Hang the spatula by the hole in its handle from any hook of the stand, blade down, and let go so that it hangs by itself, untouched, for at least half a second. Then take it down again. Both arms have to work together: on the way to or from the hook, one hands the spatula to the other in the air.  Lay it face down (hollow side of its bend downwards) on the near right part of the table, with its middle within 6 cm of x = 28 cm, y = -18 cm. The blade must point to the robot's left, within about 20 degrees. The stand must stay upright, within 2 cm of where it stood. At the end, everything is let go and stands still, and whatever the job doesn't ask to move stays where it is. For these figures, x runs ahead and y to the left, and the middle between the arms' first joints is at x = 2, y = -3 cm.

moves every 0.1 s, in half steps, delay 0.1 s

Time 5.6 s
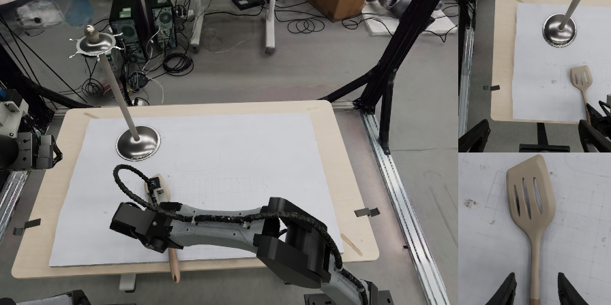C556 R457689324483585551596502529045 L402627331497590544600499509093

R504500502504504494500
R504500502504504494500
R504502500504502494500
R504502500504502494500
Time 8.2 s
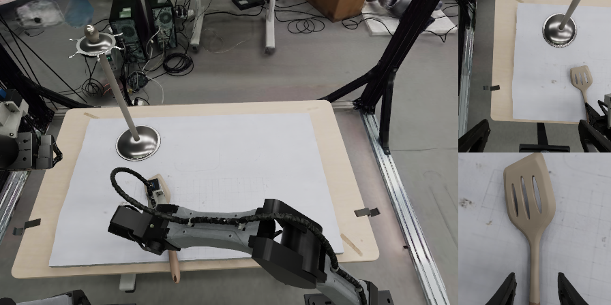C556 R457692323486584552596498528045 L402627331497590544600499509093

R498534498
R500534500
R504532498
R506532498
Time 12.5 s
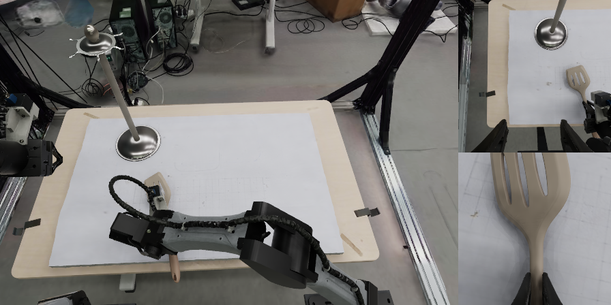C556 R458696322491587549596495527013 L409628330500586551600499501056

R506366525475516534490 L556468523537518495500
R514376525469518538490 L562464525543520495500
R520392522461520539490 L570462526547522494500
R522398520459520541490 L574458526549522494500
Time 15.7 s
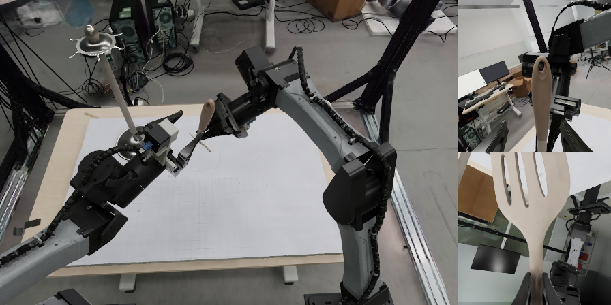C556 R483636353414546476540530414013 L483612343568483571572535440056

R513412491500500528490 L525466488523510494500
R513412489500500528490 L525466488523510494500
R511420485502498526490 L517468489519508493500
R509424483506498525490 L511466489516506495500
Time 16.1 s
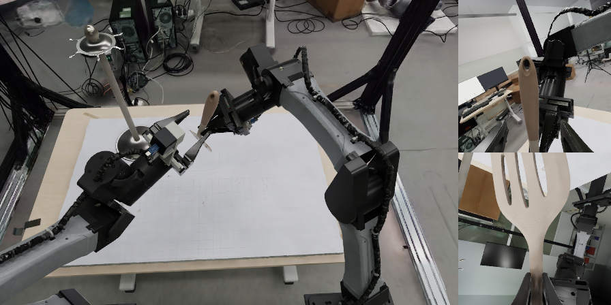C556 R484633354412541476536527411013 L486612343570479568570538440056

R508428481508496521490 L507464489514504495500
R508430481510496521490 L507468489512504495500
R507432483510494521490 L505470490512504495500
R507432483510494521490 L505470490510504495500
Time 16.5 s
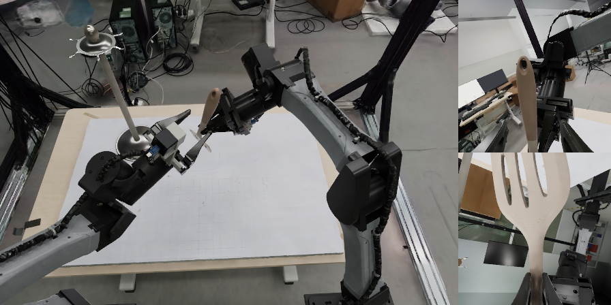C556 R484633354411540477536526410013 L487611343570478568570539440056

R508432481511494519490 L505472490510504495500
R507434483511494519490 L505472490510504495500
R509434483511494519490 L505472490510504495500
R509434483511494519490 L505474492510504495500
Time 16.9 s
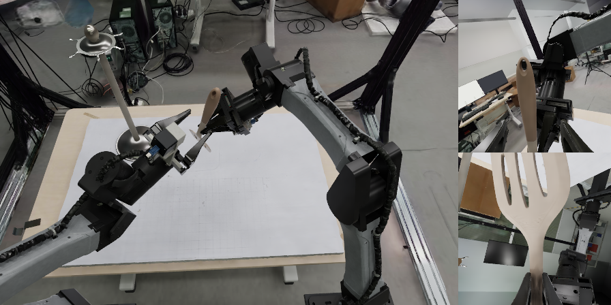C556 R484633354411540476536526410013 L487611343571478567570539440056

R507434483511494519490 L505474492510504497500
R507434483512494519490 L505474492508502497500
R507434483512494519490 L505476492508502497500
R507434483512496519490 L504476494508502497500
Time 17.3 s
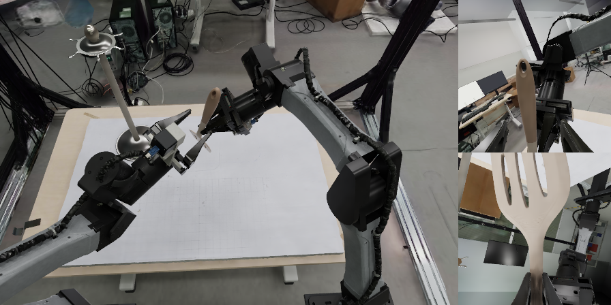C556 R484633354411540476536526410013 L487611343571477567569539440056

R507434483512494519490 L504476494508502497500
R507434483512494519490 L505476492508502497500
R509434483511494519490 L504476494508502497500
R509434483511494519490 L504476494508502497500
R509434483511494519490 L505476492508502497500
R507434483511494519490 L504476494508502497500
R507434483511494519490 L504476494508502497500
R507434483511496519490 L504476494508502497500
R507434483512494519490 L504476494508502497500
R507434483512494519490 L504476494508502497500
R509434483512494519490 L504476494508502497500
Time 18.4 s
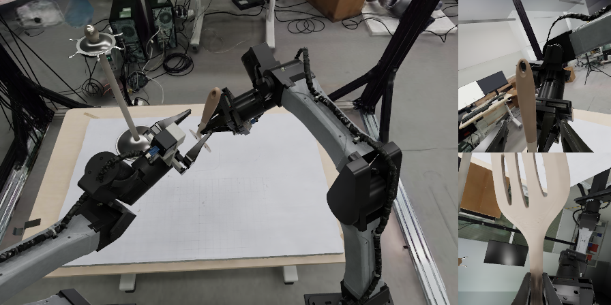C556 R484633354411540476536526410013 L487610342571477567569540440056

R509434483511494519490 L502478494508502497500
R507434483511494519490 L502482496506502496500
R507434483511494519490 L500490498
R509434483512494519490 L502494498
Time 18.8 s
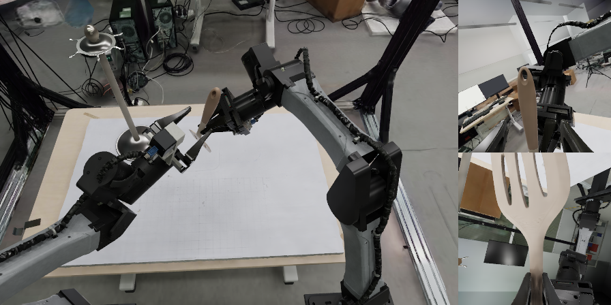C556 R484633354411540476536526410013 L487608342571474565570540441056

R507434483512494519490 L500496500
R507434483512494519490
R507446487509496515490 L509502517498502494500
R505458488507496513490 L514508529497502492500
R505466490505498510490 L517512538495502490500
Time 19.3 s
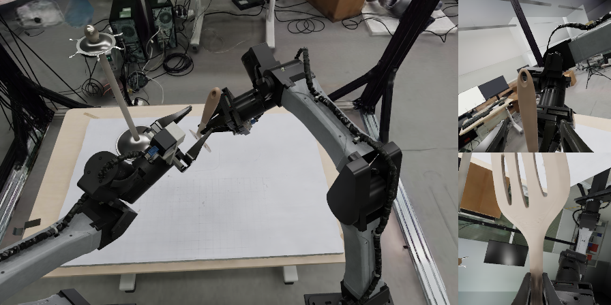C556 R484633354411540476536526410013 L489609344571473565569540440056

R505466490505498510490 L506506527495502490500
R505472492505498508490 L502494520497502488500
R502476494505498506490 L499486516499502488500
R502480496505498506490 L500490520497502488500
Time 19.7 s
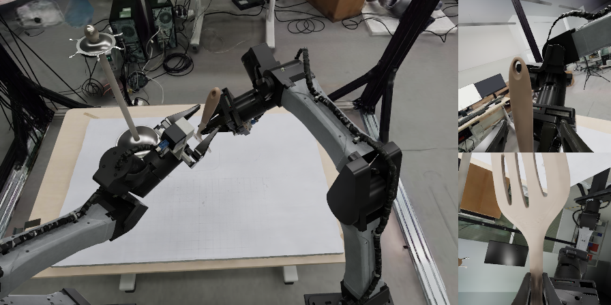C556 R484633354411540476535525410013 L491611347571472565570537439056

R502482496504498506490 L500500522497500490500
R502484498502498504490 L498502522495500492500
R502488498 L498502522495500492500
R500490500 L496498522495500492500
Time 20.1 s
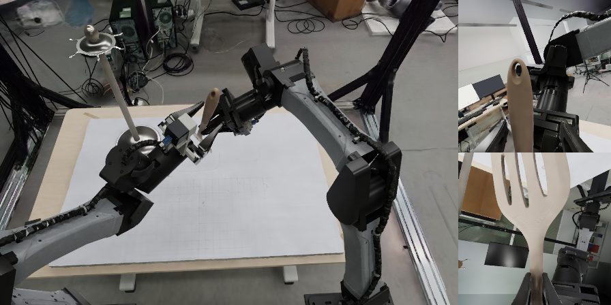C556 R484635354412542477535524409013 L493612350571472564570534437056

R502484498504498506490 L494498520497500492500
R502478498503498508490 L493500515496498494500
R502476496503498508490 L491500509
R500476496503498508490 L491498507
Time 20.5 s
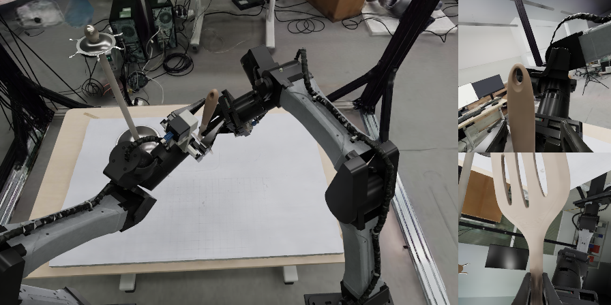C556 R484635355412542477535523409013 L493612351571470564571533437056

R500476496505496508490 L491498507
R502476496505496508490 L491498507
R502476496505498508490 L491500507
R502474498505498510490 L491500507
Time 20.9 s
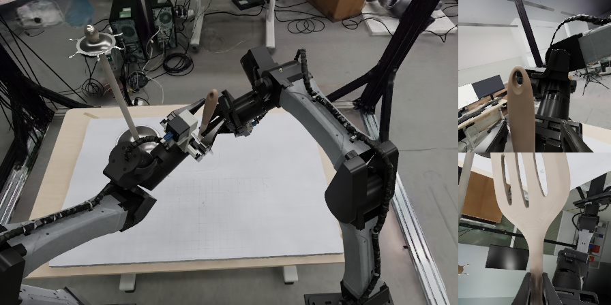C556 R484636355413543477535522409013 L493612351571470564571532437056

R500472496505496510490 L491500507
R502472496505496510490 L491500507
R500472494505496510490 L491500507
R500472496505496510490 L491500507
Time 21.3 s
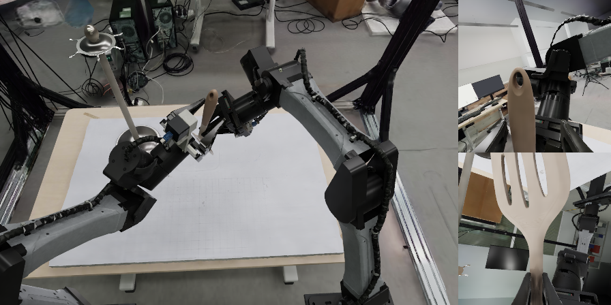C556 R484636355413543477535522409013 L493611351571470564571532437056

R500472496505496510490 L494500505
R500472496505496510490
R500470496507496511490
R500470496507496511490
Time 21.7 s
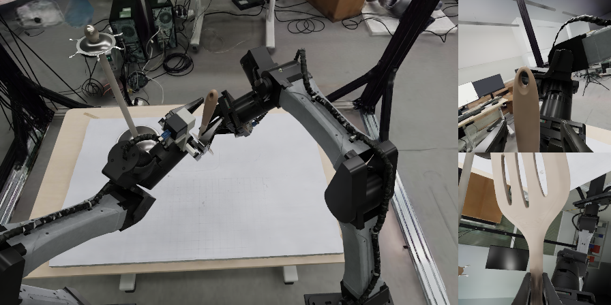C556 R484636355413543477535522409013 L492611352570470565571531437056

R500470496507496511490
R500470496505496510490
R500470496505496510490
R498474494505496510490
R499478492503496508490
R499480492503496508490
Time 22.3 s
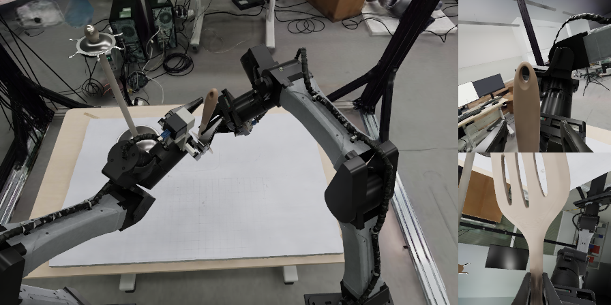C556 R484635355412543477535523409013 L492611352570470565571531437056

R501480492503496508490
R501480492503496508490
R501480492503496508490
R501480492503496508490
R501480492503496508490 L500500500500500500460
R501480492503498508490 L500500500500500500460
R500482494504498506490 L500500500500500500463
R500484494 L506502496500502502478
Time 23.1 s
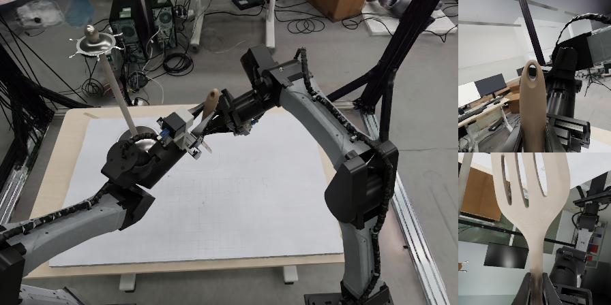C556 R484635355412541476536524410013 L492611352569470566572530438023

R500482494 L504502496500502500479
R500484494 L504502496500502500479
R500482494 L504502496
R500482494 L504502496
R500482494 L504502496
R500482494 L504502496
R500482494 L504502496
R500484496
R500484496
R500484496
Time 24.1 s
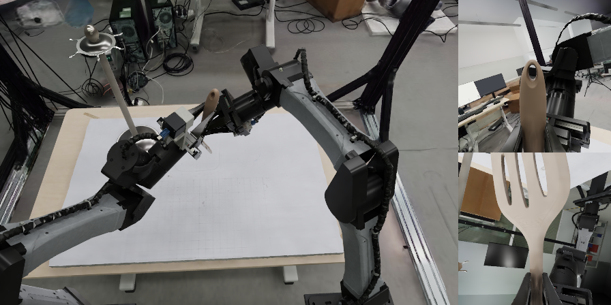C556 R484635354412541476536524410013 L492611352569470566572530438023

R500484496
R500484496
R500484494
R500484496
R500484496
R500486496
R500484496
R500486496
R500486496
R500486496
R500486496
R500486496
R500486496
R500486496
R500486496
R500488496
R500488496 L500504502
R498490498 L500506502
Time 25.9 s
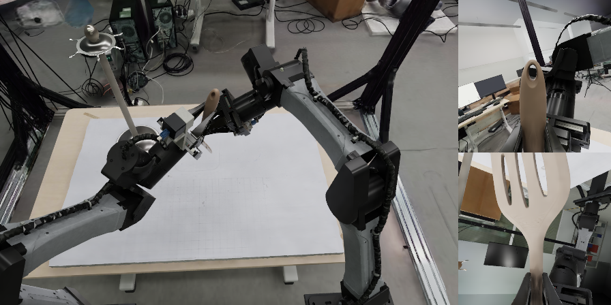C556 R484634354412541476536525410013 L492611352569469565572531438023

R498490498 L498506502
R498490498 L498506504
R498490498500500504540 L498506504
R498490498500500504540 L500506504
R500494500500500500537 L498506504
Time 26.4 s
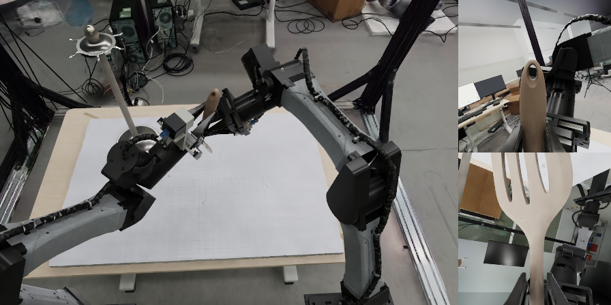C556 R484631353411538476536528411051 L492611352569469565572530438023

R502514504496502494509
R501528510495504490500 L496498500
R501530510495504490500 L496496500
R501532512495504490500 L496496500
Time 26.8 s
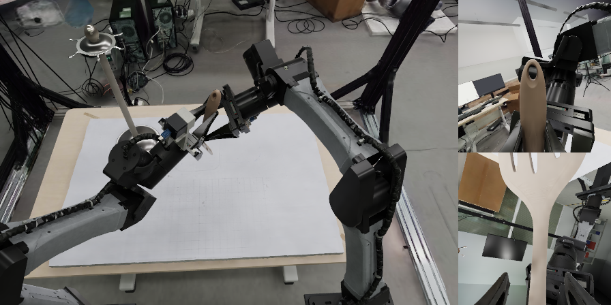C556 R484629352410536475536530411059 L492612352569470565572530437023

R501532512495504490500 L494496500
R529524518497504486500 L494496502
R558516525499504484500 L494496502
R582510531501504484500 L494496502
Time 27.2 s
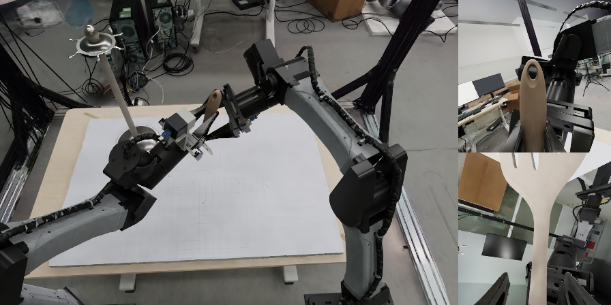C556 R486625353410536476536532412059 L493612352570470565572530437023

R566534527495504482500 L494496502
R565572513498502472500 L467502509500486498490
R568596502505498462500 L440508517498472494490
R558594501505498462500 L438506517499472492490
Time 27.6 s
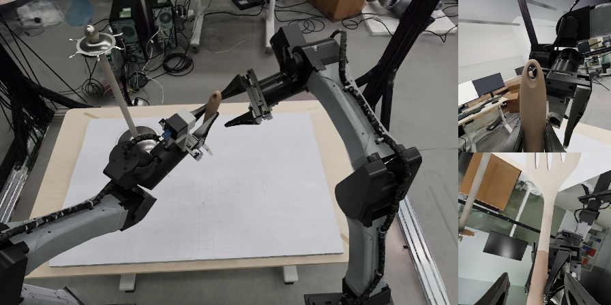C556 R496623356410539480535538414059 L492615352569473567572529437023

R570588500518500457500 L418490521503462486490
R581580495526498454500 L400472522510454481490
R567566491523498460500 L413464515511462483490
R573562494527498458500 L407464514510458481490
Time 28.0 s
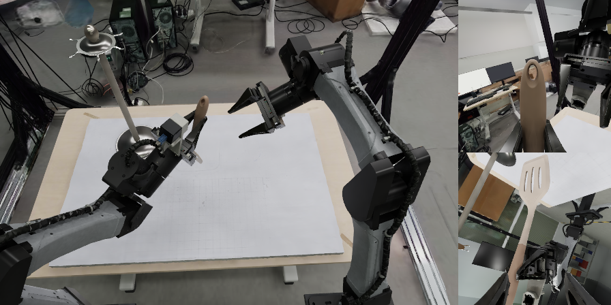C556 R505630355415551485540542419059 L483621356557475579582525449023

R581570497530496454500 L400466516510454481490
R570568502522498458500 L415466511509462483490
R578564504526496456500 L407472514509458483490
R586564501530494452500 L398474516510454481490
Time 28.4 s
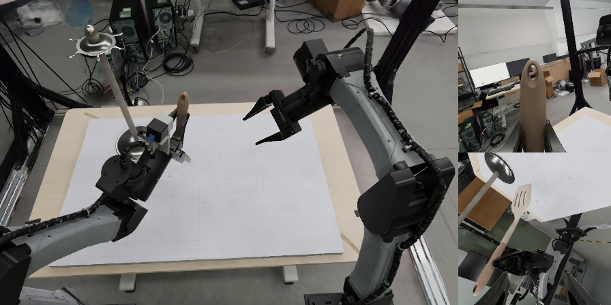C556 R514633353422562492546549426059 L473621359542473587590521463023

R574562500522496458500 L413474511509462485490
R584554501526494456500 L407478514507458485490
R590552499530492454500 L402482516507454483490
R578554500522494458500 L417484511507462487490
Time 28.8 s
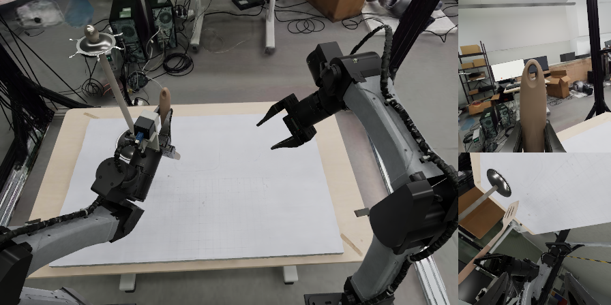C556 R523636351430572500555553435059 L463621362524471593597516480023

R588546499524492456500 L411492513505458486490
R595542498526490452500 L406502516503456486490
R584546499518494457500 L421502514501462488490
R593538495520492455500 L414506515501460488490
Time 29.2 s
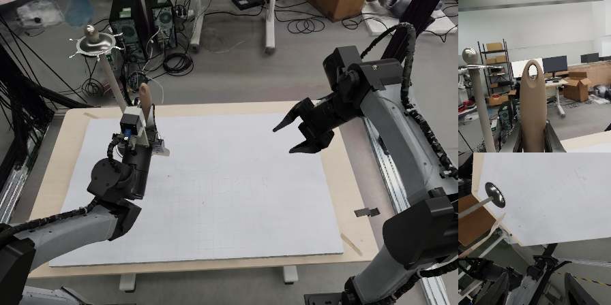C556 R534637349440579509563554444059 L452622365504470595599511499023

R599534496522490452500 L409504515501458486490
R589536497516492457500 L421502514503464488490
R591530495518490455500 L418500523501464488490
R593526493518488455500 L417494533503464488490
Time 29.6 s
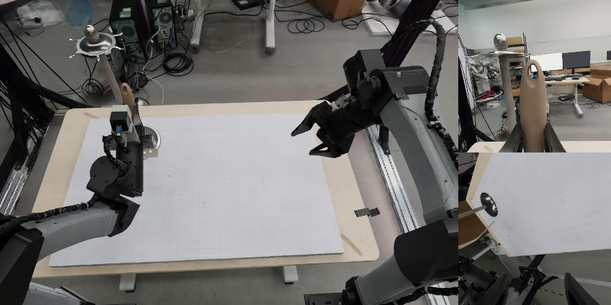C556 R543636347449584518572553454059 L442626367488473596599508515023

R591528493514488455500 L419488538505466486490
R601520490516488453500 L442482525507474489490
R605516486516486451500 L467478509509486493490
R597518486510488455500 L480476500508492495490
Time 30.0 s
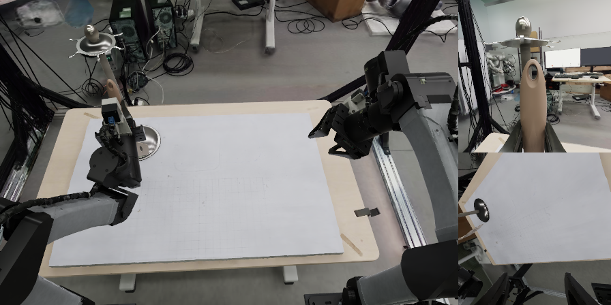C556 R554635346459587527581548466059 L434628372475475594596505527023

R598512484510486455500 L484474499508494495490
R600510482508484454500 L484474501508494495490
R598510482506486456500 L486474501508494497490
R600504478504484456500 L486474501508494497490
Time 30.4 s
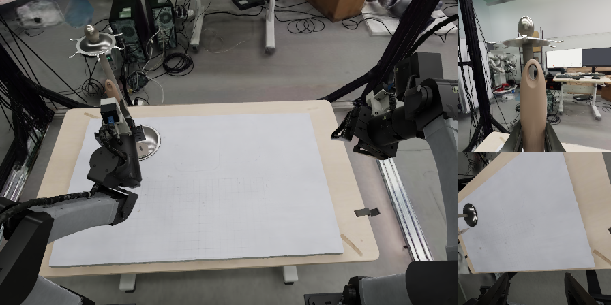C556 R566631344470588537589540476059 L433628372475475594596504527023

R600498478504482454500 L486476501508496497490
R596494478504484456500 L486474501508496497490
R598484478506484456500 L488474501508496497490
R596476476506482456500 L488474501508496497490
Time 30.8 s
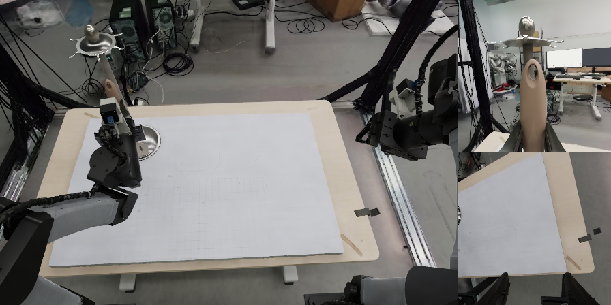C556 R578628341480588543595529486059 L433628372474475593596504527023

R596476478503482458500 L488476501508496497490
R572490484497486466500 L488474501508496497490
R562498483492488471500 L488474501508496497490
R555502484490490475500 L488476501508496497490
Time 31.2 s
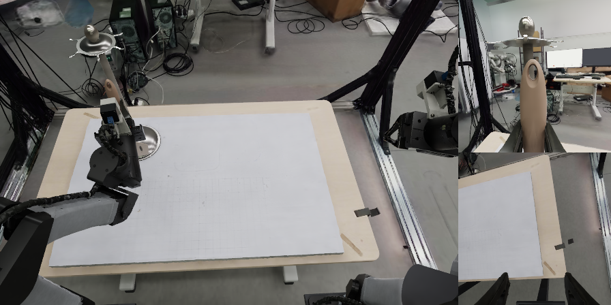C556 R588621339488586550599516495059 L433628372474475593596504527023

R557500485490492475500 L488476501508496497490
R553502488490494479500 L488474501508496497490
R545510492487494483500 L488474501508496497490
R541514493487496487500 L488474501508496497490
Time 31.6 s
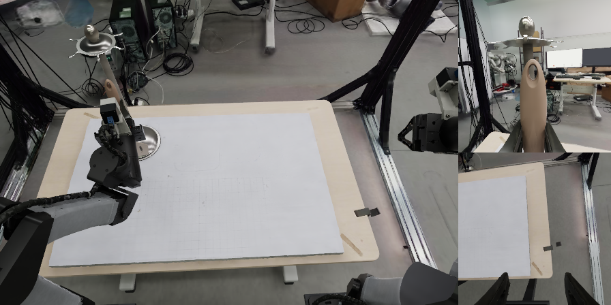C556 R593617337494585553600507500059 L433628372474475593596504527022

R538518497485498489500 L488476501508496497490
R536518499487498491500 L488474501508496497490
R538516499487500491500 L488478499508496499490
R536516499487500491500 L488482499506496498490
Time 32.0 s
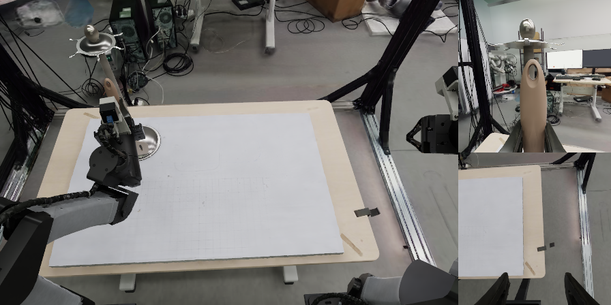C556 R596616336496584554600503503059 L433627372474474593596503528022

R532518501485502493500 L488482499506496498490
R526522502484502497500 L488484499506496498490
R524526502482504499500 L488484499506496498490
R524528502484504499500 L490484499506496498490
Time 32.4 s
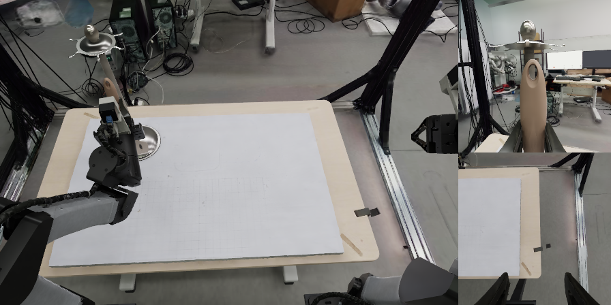C556 R597615336497584555600501504059 L433626372474474593596503528022

R524528502484504499500 L490486501504496498490
R524526502484506497500 L490486501
R524526502484506497500 L490488501
R522528502484506499500 L490488501
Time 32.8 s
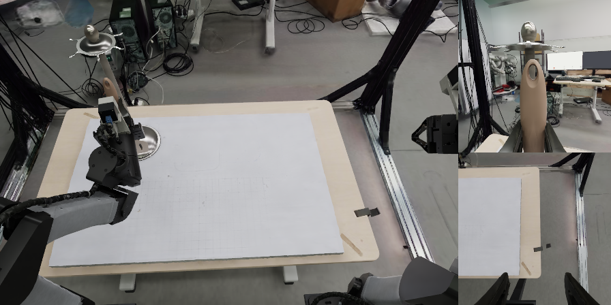C556 R597615336496584555600501505059 L433626372474473593596503528022

R522526502484506497500 L490488501
R522528502484506497500 L490488501
R522528502484506499500 L490486501
R524528502484506499500 L492488501
R524526502484506497500 L494492500
R522528502484506499500 L496494500
R522526502484506497500 L496494500
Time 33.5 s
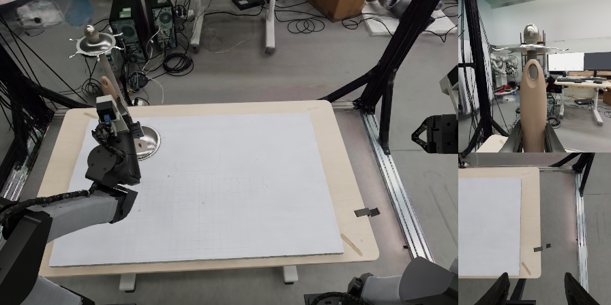C556 R597615336496584555600501505059 L432625372473473592596502529022

R524528502484506497500 L496494500
R522528502484506497500 L496494500
R524528502484506499500 L496494500
R524528502484506497500 L498494500
R522528502484506497500 L498496500
R524528502484506497500
R524528502484506497500
R524528502484506499500
R524528502484506497500
R522528502484506497500
R522528502484506497500 L500484504502498500490
R524528502484506499500 L497472508504498500490
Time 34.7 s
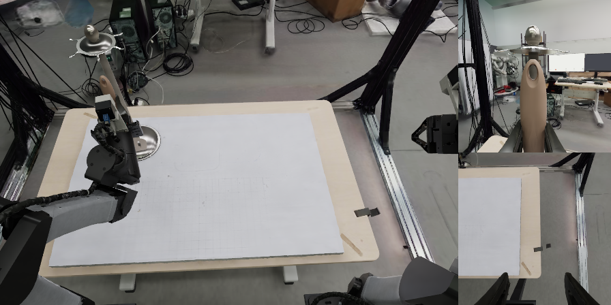C556 R597615336496584555600501505059 L432624372472472592596501529022

R524528502484506497500 L497462514506496502490
R524526502484506497500 L495462516504496504490
R524528502484506497500 L497480518498496506490
R522528502484506497500 L498500520494498505490
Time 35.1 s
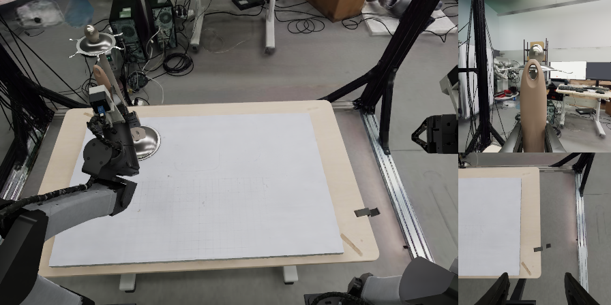C556 R597615336496584555600501505059 L430616374470466589595497531022

R524528502484506497500 L500514520492500505490
R524528502484506497500 L502520520490500505490
R524528502484506499500 L505520516490502505490
R524526502484506497500 L507516513492502505490
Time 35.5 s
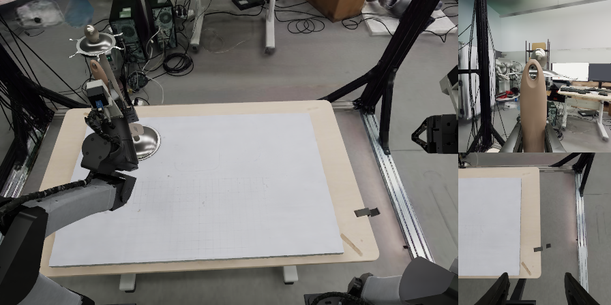C556 R597615336496584555600501505059 L430616376469467589595498533022

R524528502484506497500 L507514509494502505490
R524528502484506497500 L507514509494502505490
R524528502484506497500 L507512509494502505490
R524528502484506497500 L507510507494502504490
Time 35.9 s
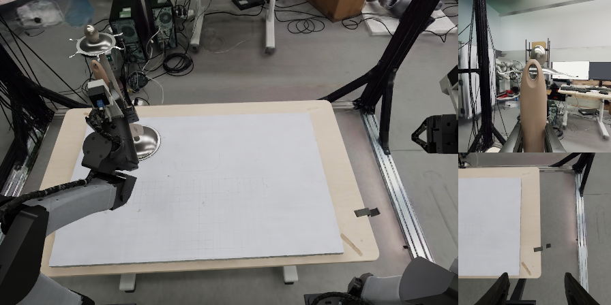C556 R597615336496584555600501505059 L430617376469467589594499533022

R524528502484506497500 L505510506494502504490
R522526500484506497500 L505510506494502504490
R518520497486504497500 L507510507494502504490
R510510495492504497500 L507510507494502504490
